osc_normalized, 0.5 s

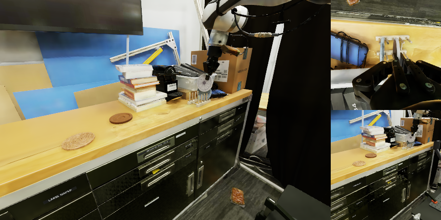R 664 -283 501, 12 13 -98, -11 99 12, 9. Camera 158 338 626, 78 -50 -38, -55 -83 -4

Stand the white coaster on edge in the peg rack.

[0.001, -0.004, -0.036, 0.000, 0.000, 0.000, 0.99]
